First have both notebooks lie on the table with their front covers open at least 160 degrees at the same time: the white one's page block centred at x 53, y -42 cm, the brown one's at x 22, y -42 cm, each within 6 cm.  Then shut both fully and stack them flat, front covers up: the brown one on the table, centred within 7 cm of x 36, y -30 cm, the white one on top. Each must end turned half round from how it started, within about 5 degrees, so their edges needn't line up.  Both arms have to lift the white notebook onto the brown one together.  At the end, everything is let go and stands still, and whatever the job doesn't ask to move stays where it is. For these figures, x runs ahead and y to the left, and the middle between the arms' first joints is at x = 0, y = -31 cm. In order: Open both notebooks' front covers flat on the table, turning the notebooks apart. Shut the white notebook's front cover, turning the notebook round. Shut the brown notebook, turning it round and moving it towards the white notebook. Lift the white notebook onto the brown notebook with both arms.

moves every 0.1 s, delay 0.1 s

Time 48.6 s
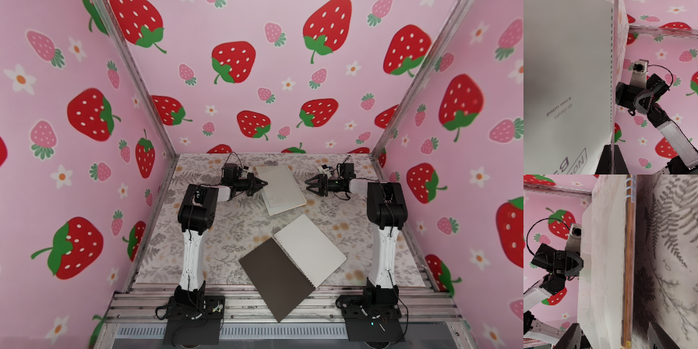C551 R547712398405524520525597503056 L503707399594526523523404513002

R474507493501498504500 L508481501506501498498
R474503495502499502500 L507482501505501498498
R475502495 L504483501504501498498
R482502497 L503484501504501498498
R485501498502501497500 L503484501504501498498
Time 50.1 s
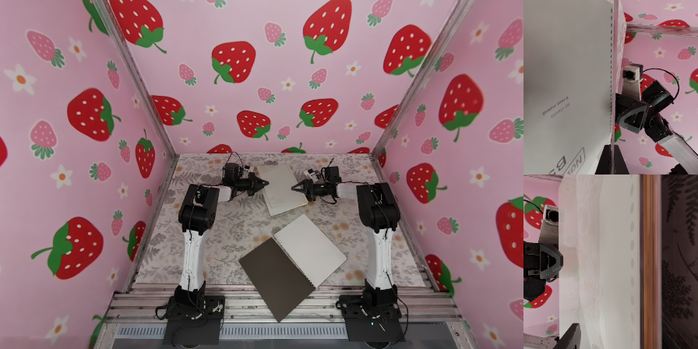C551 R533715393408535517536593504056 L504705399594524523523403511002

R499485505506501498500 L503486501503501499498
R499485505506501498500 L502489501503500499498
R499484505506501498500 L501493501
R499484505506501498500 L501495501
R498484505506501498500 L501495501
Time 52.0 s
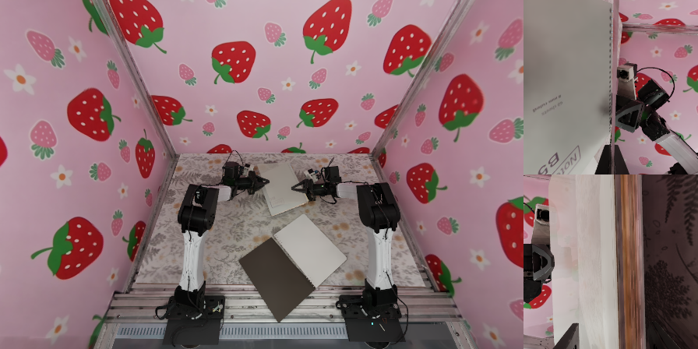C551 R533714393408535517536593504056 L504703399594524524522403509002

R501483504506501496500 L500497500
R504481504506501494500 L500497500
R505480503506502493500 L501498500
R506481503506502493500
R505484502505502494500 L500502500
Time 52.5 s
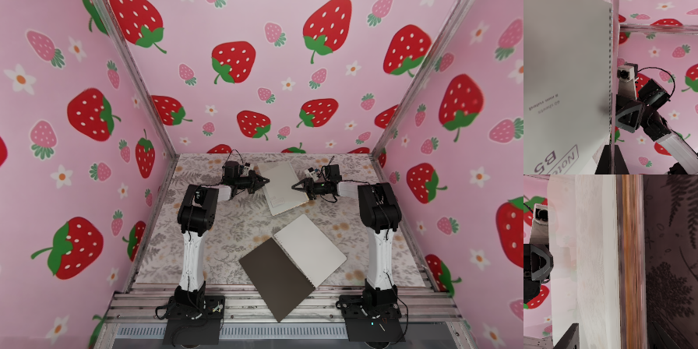C551 R534712394409537518539592506056 L505701399594522524521403507002

R503486502505501495500 L499504500
R502487503505501496500 L498505500
R502487503505501497500 L498505500
R502487503505502497500 L497505500
R502487503505502497500 L497505500
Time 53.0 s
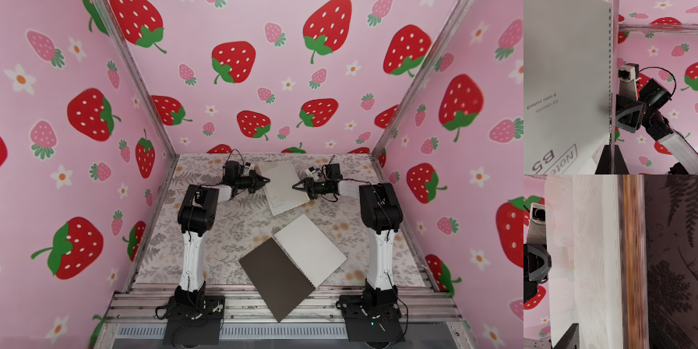C551 R535712394410539518541591506056 L505701399595522524521402506002

R502487503504502497500 L497505500
R502487503504502497500 L497505500
R502487503505502497500 L498505500
R502487503505502497500 L498505500
R502487503504502497500 L498505500
R502488503504502497500 L498505500
R502487503505502497500 L497505500
R502487503505502497500 L498505500
R502487503504502497500 L498505500
R502487503505502497500 L498505500
R502487503504502497500 L498505500
R502487503504502497500 L498505500
R502487503505502497500 L498504500
R502487503505502497500 L498504500
R502487503505502497500 L499504500
R502487503504502497500 L499504500
R502487503504502497500 L499504499
R501488502504501498500 L499504500
R501489502504500499500 L499504500
R500489501504500499500 L499504500
R500489501504500499500 L499504500
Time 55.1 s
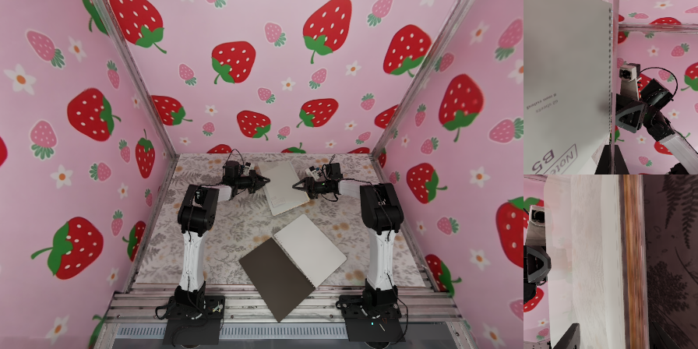C551 R535712394411540519542590506056 L505701399595522524521402506002

R500489502504500499500 L497513498496500507528
R500489502504500499500 L495521496495500513528
R500489502504500499500 L495529496493500519520
R499487502504500500500 L493537496492499523500
R499487502504500500500 L494543496491498526500
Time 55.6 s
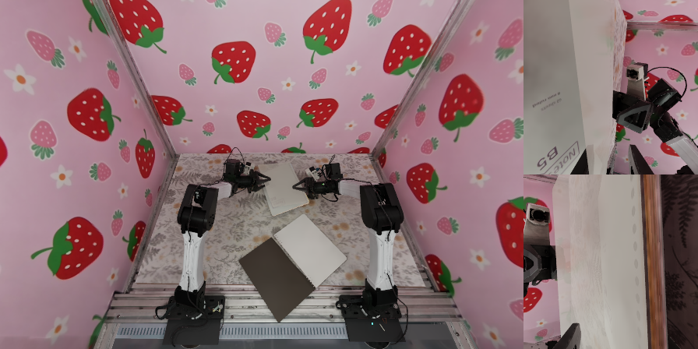C551 R535712394411541519543590506056 L505703400592532522531405508029

R499487502504500500500 L495550493490498527500
R499487502504500500500 L494551490490498525500
R499487502504500500500 L491552488489498522500
R499486502504500501500 L485552487489499519500
R499486501504500501500 L482549488490499516500
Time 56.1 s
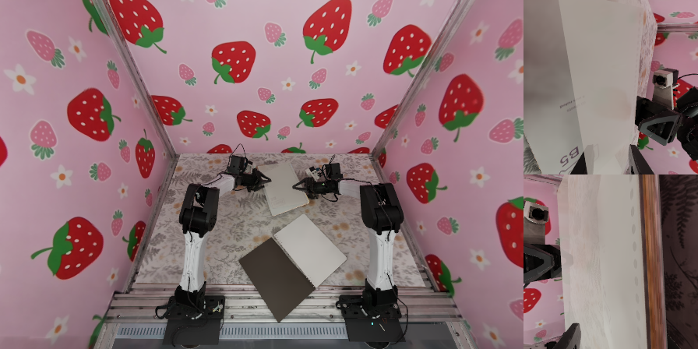C551 R535713394411542520544590506056 L504707400583551522550414510029

R499486501504500501500 L479546488491499514500
R499486501504500501500 L476544488491499512500
R499487501504500501500 L480541489492499510500
R499487501504500501500 L474529488491498511500
R499488502503500501500 L470518487491498512500
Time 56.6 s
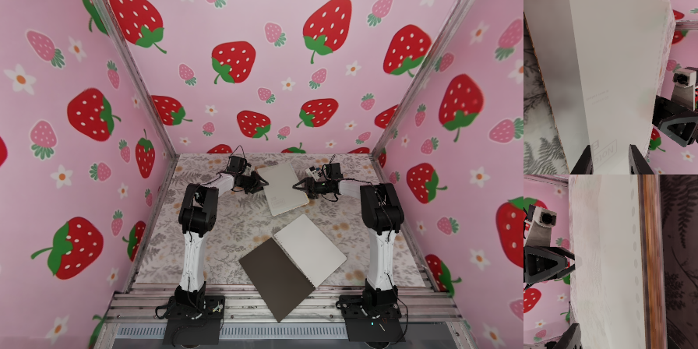C551 R535712394411541520543590507056 L501711398579557521556418511029

R499491502 L474516487491499511500
R499492501 L480512490494499508500
R499492501 L487509493496499507500
R499492501 L490511493496499506500
R499492501 L491512493496499506500
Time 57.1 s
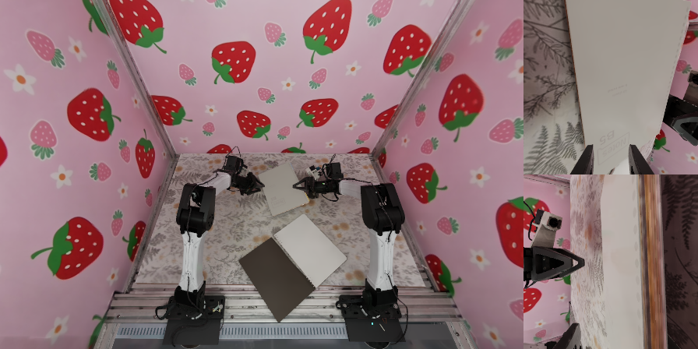C551 R535711394411541520543590507056 L496712397577561518560421515029

R499492501 L491512494496499505500
R499493501 L491512494497499505500
R499494501 L491512494497499505500
R499497501 L492512494497499505500
L491512494497499505500
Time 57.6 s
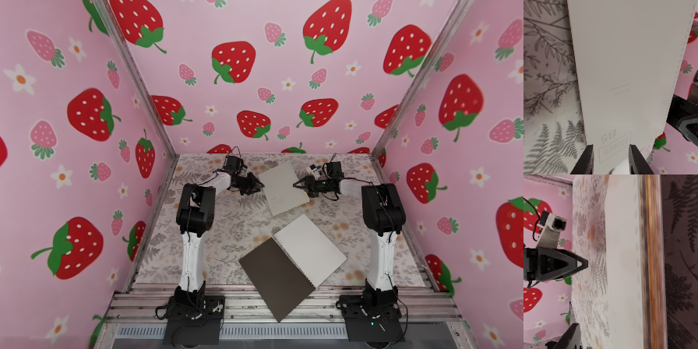C551 R535709394411541521543590509056 L496712396577562518560421515029

L491512494497499505500
L492512494497499505500
L492512494497499505500
L491513494497499505500
L491512494497499505500
L491513494497499505500
L491513494497499505500
L492513494496499505500
L492513494496499505500
L491513494497499505500
L491513494496499505500
L491513494496499505500
L491513494496499505500
L492513494496499505500
L492513494496499505500
L492512495497499505500
L493511496497499504500
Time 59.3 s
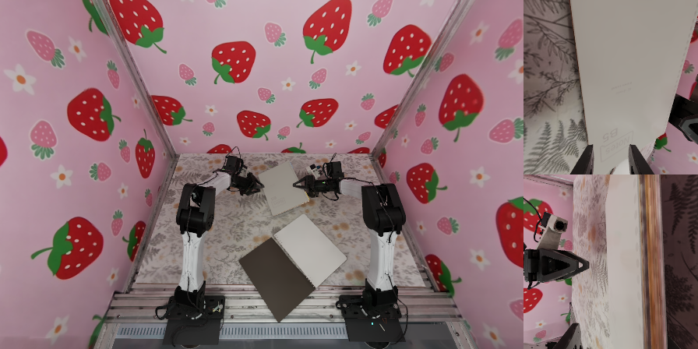C551 R535709395411541521543590509056 L496712396576563518561422516029

L493510496497499504500
L493510496497499504500
R500500499500499500460 L492506482500503506500
R500500499500499500460 L490501468503507508500
R500500499500499500463 L489498454505510510500
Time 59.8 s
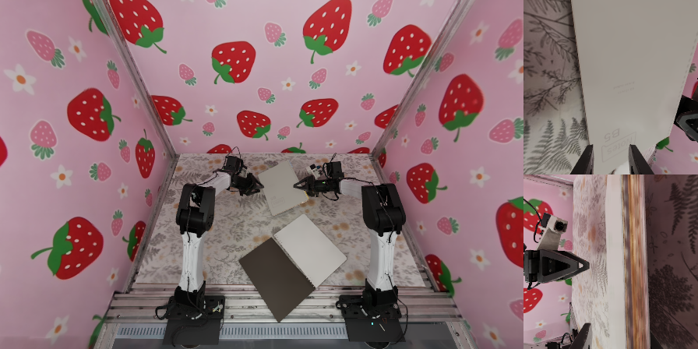C551 R535709395411541521543590509017 L495712393575564517562423513029

R500500499500499500483 L492501464504508508500
R500502499499500499491 L493503463504509509500
R501503500499501499492 L493507459504510510500
R501503500499501499492 L493508449504512511500
R501503500 L495508460503510509500
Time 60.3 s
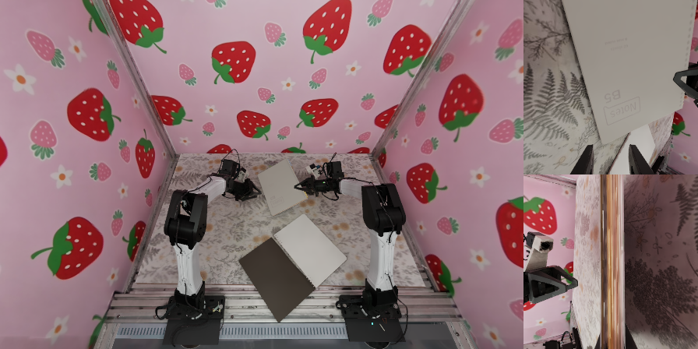C551 R535708395410539521542590511009 L492706380573567516568427498029

R501503500 L495506462504510509500
R501503500 L493508458504511510500
R501503500 L492509448504512512500
R501503500 L493508445505514512500
R501503500 L492510445506514512500
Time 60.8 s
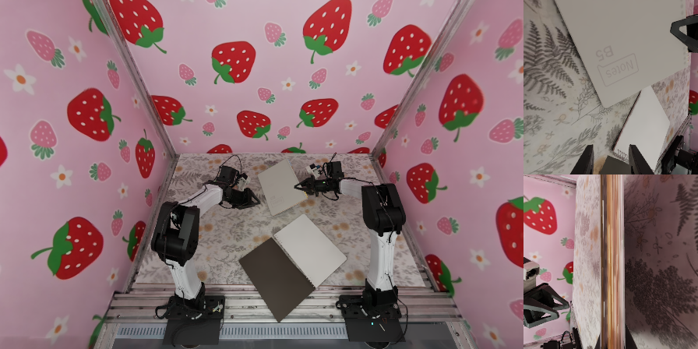C551 R535708395410539521542590511009 L491701365570570514571433480029

R501503500 L491515446505514512500
R511503502498502500492 L490521446504514513500
R522504504498504501492 L490523447505514513500
R532505506498506502492 L490524447505514513500
R537506507498507503492 L489526447505513513500
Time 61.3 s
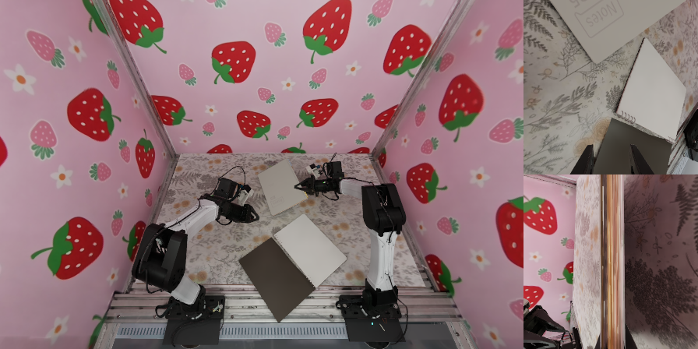C551 R537708395410539521542590510009 L489702346566574512572443460029

R540507507498507503492 L489526449506513513500
R538507507498507503492 L488527449506513513500
R526506504498505502492 L490523465503509511500
R525507503498504503492 L490523466504509510500
R526508503498504504492 L489524463504509511500
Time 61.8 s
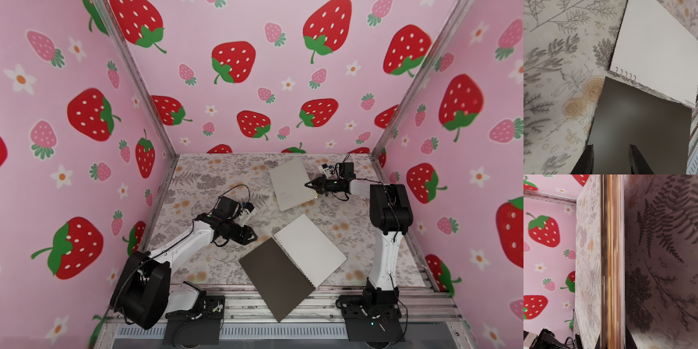C551 R549709398412537529540591506009 L487705331561578511569454444029

R531509504498505504492 L488528451505511512500
R526509503498504504492 L489522465503508511500
R526510503499504505492 L488523466503508511500
R525511502499503506492 L487525464503508512500
R528512503499504506492 L486529452504511514500
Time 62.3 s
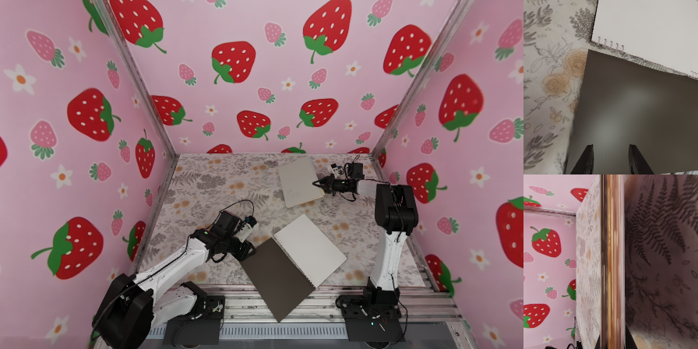C551 R559709400413536535539592502009 L486708317558581511563464431029

R522511502499502506492 L486524464503507512500
R524511502499503506492 L484524467503506513500
R525511502499503506492 L482527465503505514500
R529512503499503507492 L482530455504508515500
R523511502499502506492 L481527467502504514500
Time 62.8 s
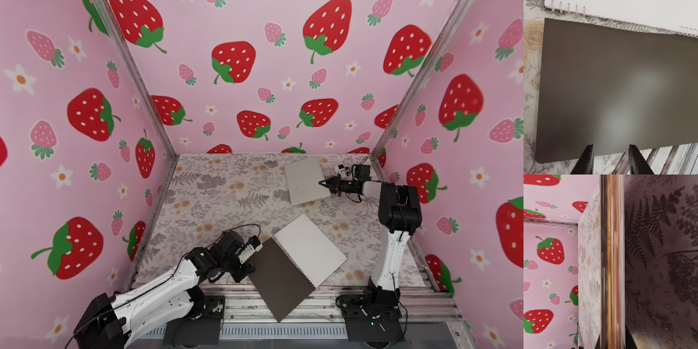C551 R568710402415533540536593500009 L486711301556582511551476417029

R527511504499503507492 L481523486510514515500
R528511506500504506492 L482519500517524515500
R530511507500504506492 L484520500520532516500
R524509506500504505492 L486518498527545517500
R516507505500502503492 L486518498533555518500
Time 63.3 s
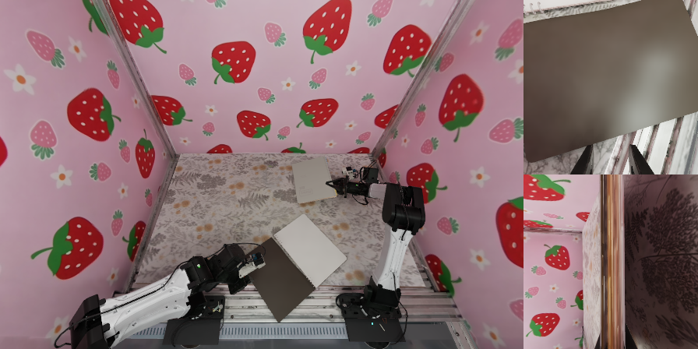C551 R577712403415529544531595498009 L485712298554583513525498403029

R507506503 L487517498537563518500
R504506502 L487517498539568519500
R504506502 L487517497541570519500
R504506502 L487517496541571519500
R504506502 L488524497529552516500
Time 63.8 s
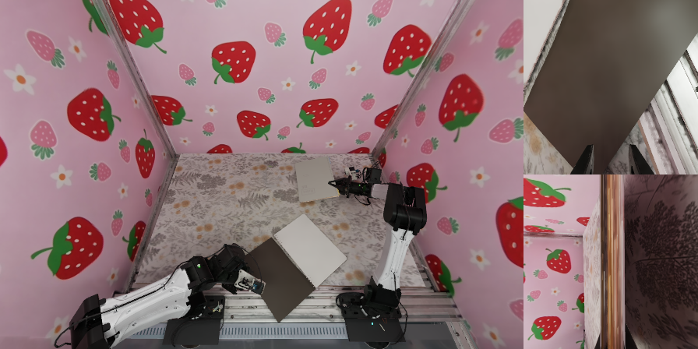C551 R578712403416529545531595498009 L485712298554583513444547431029

R504506502 L488530498517532514500
R504506502 L489529498508516510500
R504506502 L491526499503507508500
R504506502 L493522501502503506500
R504506502 L493523501500501506500
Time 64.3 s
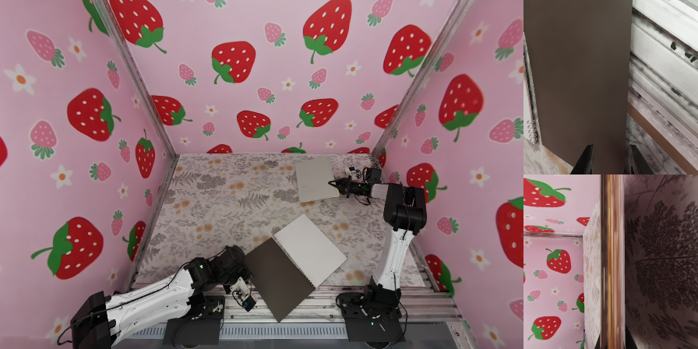C551 R578712403416529545531595498009 L484717298552584512429551451029

R504506502 L492524500499500506500
R504506502 L492523500499499506500
R503506501 L492520499499499505500
R502505499 L491519499499499505500
R501503499 L490519498499499506500
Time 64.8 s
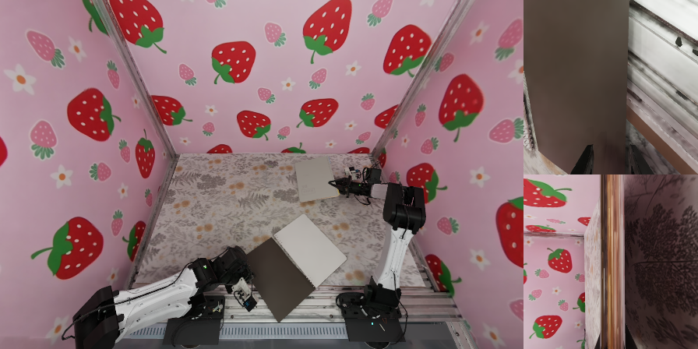C551 R578713404415527545530596498009 L485720298552584512429551451029

R501503499 L489518498498499506500
R501503499 L489517498498499507500
R501503499 L489516497498499506500
R501503499 L488516497498499506500
R501503499 L488516496498499506500
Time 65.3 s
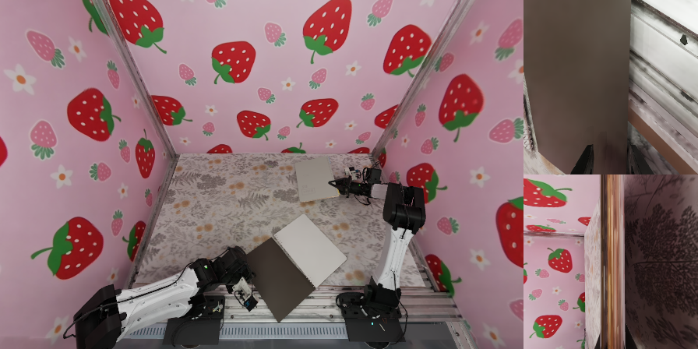C551 R578713404415527545530596498009 L485720299553584513429552452029

R501503499 L488516496498499507500
R501502499 L488516496497499507500
R501502499 L488516496497499507500
R501502499 L488515496498499507500
R501502499 L488515496498499506500
R501502499 L489515496498499506500
L488516496498499507500
L488516496497499507500
L488516496497499507500
L488515496498499507500
L488515496498499507500
L488515496498498507500
L488515496497499507500
L488515496497498507500
